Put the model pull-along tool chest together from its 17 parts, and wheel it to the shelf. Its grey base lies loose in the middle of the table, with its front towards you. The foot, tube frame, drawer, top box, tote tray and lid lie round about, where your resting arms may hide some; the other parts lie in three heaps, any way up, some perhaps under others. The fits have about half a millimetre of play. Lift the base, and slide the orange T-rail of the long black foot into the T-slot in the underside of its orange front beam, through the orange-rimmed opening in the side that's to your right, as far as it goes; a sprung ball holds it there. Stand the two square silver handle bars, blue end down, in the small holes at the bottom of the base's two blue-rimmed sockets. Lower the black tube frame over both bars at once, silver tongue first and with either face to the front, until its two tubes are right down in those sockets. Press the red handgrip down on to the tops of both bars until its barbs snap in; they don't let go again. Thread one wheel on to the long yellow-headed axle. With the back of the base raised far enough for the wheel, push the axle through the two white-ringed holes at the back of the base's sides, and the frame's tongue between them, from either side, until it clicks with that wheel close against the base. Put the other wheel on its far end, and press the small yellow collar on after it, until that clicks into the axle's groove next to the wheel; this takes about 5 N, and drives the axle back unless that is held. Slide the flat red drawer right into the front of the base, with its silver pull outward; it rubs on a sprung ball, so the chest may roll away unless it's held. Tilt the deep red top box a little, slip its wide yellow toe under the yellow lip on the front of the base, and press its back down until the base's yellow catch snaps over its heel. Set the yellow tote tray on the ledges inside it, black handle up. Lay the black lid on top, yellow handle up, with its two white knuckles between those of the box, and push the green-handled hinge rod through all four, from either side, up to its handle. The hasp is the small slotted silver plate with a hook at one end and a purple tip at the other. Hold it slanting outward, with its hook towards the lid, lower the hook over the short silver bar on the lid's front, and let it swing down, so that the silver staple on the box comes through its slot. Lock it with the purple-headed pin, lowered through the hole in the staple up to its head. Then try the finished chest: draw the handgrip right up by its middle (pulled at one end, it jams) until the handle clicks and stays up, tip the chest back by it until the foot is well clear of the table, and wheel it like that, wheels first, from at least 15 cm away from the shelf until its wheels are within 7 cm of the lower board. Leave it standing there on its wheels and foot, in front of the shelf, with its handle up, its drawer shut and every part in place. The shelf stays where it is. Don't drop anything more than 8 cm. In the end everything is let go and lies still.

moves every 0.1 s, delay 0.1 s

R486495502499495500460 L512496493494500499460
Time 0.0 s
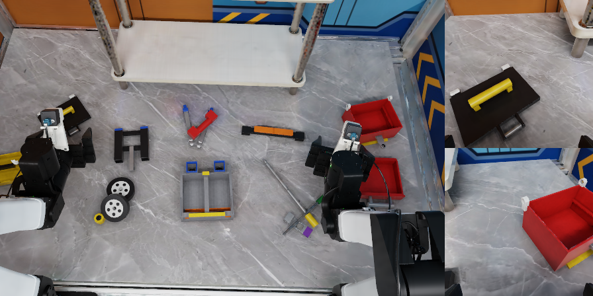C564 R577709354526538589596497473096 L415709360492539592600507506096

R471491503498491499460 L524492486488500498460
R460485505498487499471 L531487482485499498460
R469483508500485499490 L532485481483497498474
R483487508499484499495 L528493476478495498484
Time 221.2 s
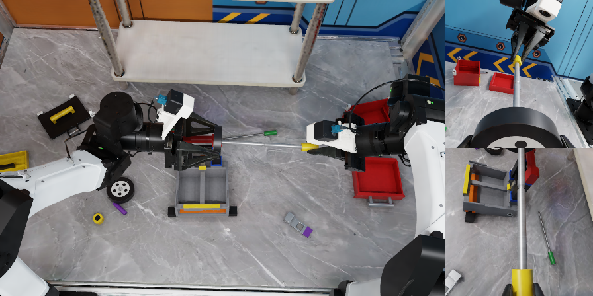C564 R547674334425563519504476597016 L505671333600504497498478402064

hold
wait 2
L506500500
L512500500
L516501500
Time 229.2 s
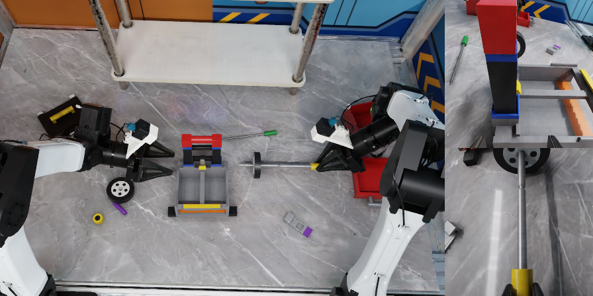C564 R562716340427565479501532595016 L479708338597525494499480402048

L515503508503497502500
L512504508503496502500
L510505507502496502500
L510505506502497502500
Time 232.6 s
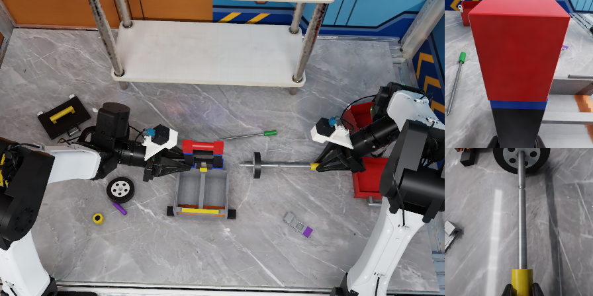C564 R562716340427565479501532595016 L488707338596526495497495400026

L500490511511498500490
L501492510509498500490
L501494509507498500490
L501495508506499499490
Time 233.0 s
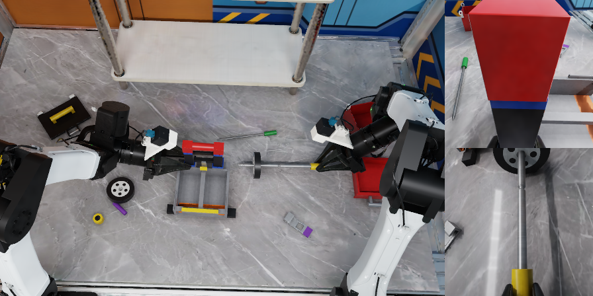C564 R562716340427565479501532595016 L489706339596526496496501400026

L501496506504499499490
L500497505
L500498503
L500499502
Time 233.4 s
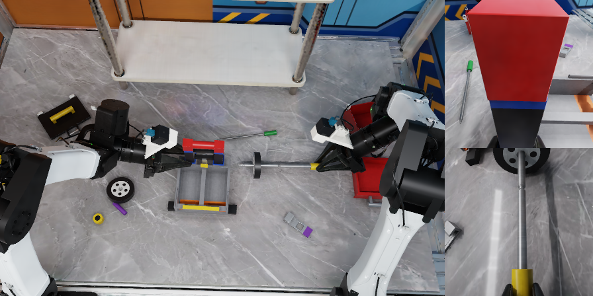C564 R562716340427565479501532595016 L489705340596526498497505400026

hold
hold
hold
hold
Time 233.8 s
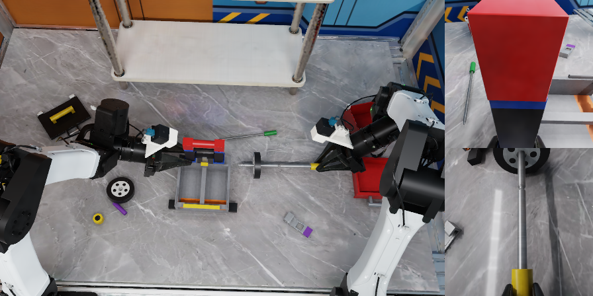C564 R562716340427565479501532595016 L489705340597526499497506400026

hold
R497500499498501499490
R494499498497501499490
R493499497496502499490
R492498497496502499490
R490497497496501499490
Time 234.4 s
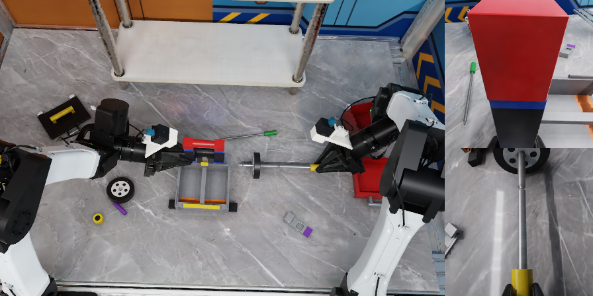C564 R561716339427565478503535593016 L489705341597526499497507400026

R490496498497501499490
R492495499
R494495500
R496495501
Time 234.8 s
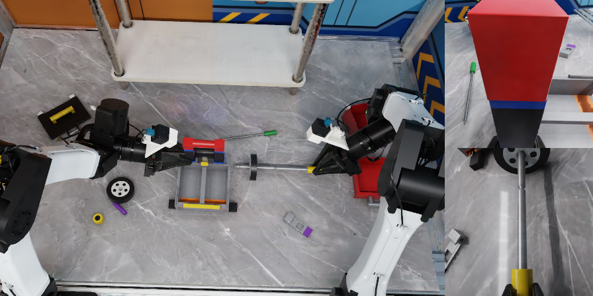C564 R560716338427564476505540592016 L489705341597526499497507400026

R496495502
R496495502
R496495502
R496495502
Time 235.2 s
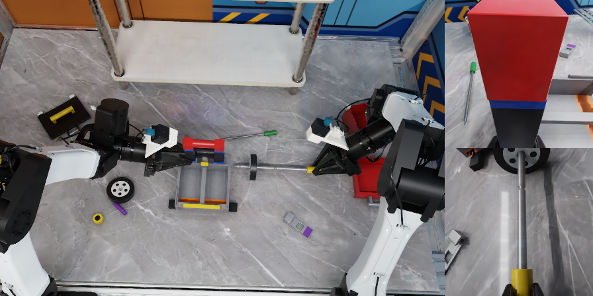C564 R559716338427564476505540591016 L489705341597526499497507400026

R497495502
R499495502
R500495501
R500497501
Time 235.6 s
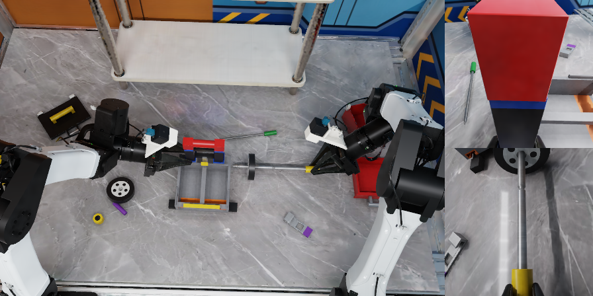C564 R559716338427564476505539592016 L489705341597526499497507400026

hold
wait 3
R498501500
R494501500
R493501500
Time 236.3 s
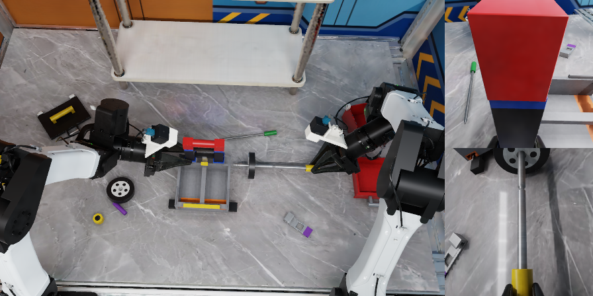C564 R558715338427565477505539592016 L489705341597526499497507400026

R491500500
R491499501
R492498501
R490499501 L501500498
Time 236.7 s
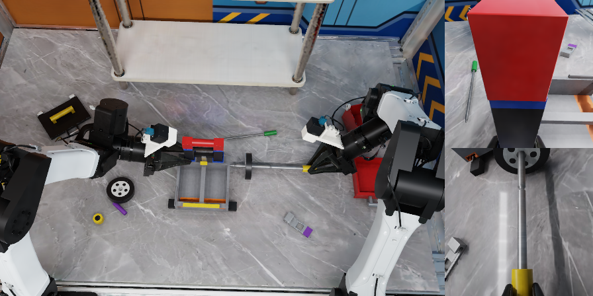C564 R557716338428565477505539592016 L488705341597526500498506400026

R488499500 L502500498
R487500500 L503500497
R485500500 L503500497
R483500500 L502499498
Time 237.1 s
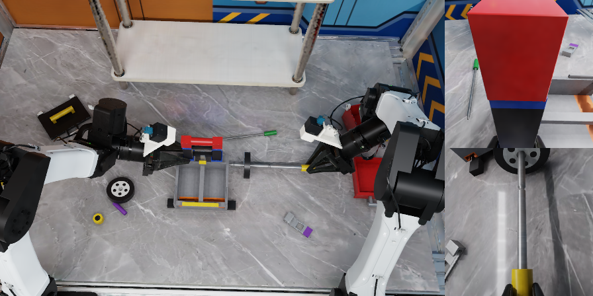C564 R556715339428566478506538592016 L488705342596526500499505400026

R482500500 L502499498
R480501500500498502490 L503499498
R478501500499498503490 L504499497
R478501499499498503490 L505498497
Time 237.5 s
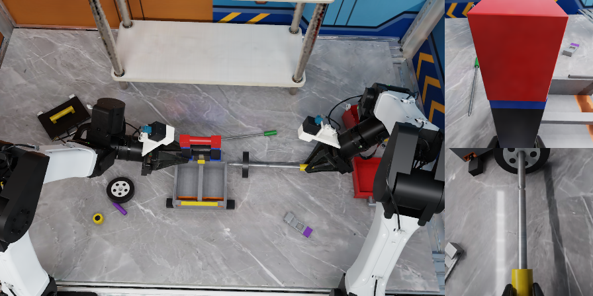C564 R555715339429567478507537593016 L487705342596526501500504400026

R476501499499498503490 L506498496503502500490
R500500500500500500490 L506497496503502500490
R500500500 L507497496504503500490
L508497496504503500490
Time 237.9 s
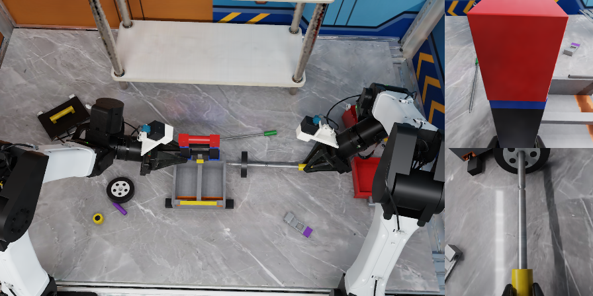C564 R554715339429567479507537593016 L486706342596527501501503400026

L507497496504503500490
L507498496503502500490
R498500500 L507498496503502500490
R497500501499499501490 L507498496503502500490
R497499502498498502490 L507498496503502500490
R496499503497497503490 L507498496503502500490
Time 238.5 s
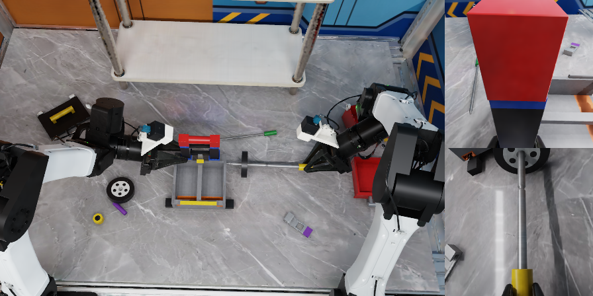C564 R555715339429568479508537593016 L486705342596526501500504400026

R495499504496496504490 L506498496
R494501503494497505490 L505499496
R495503501494497505490 L504499497
R498505501495498504490 L502500497
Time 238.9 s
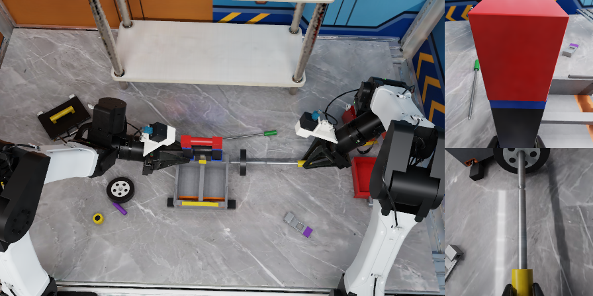C564 R554714341429566476503538593016 L488705342597526500498506400026

R499506500496499503490 L500501498
R499507500497500502490
R499508500497500502490
R500509500497500502490
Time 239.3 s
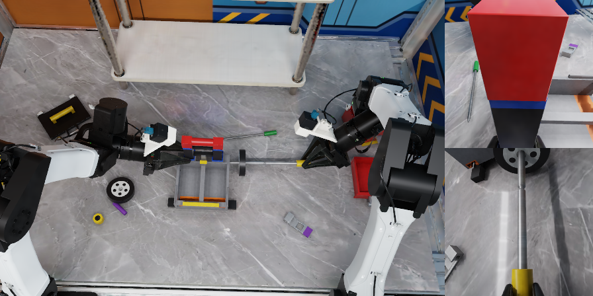C564 R553714341428565474502539592016 L488705342597526500498507400026

R500511500497500502490
R500512500
R500512500
R501510501
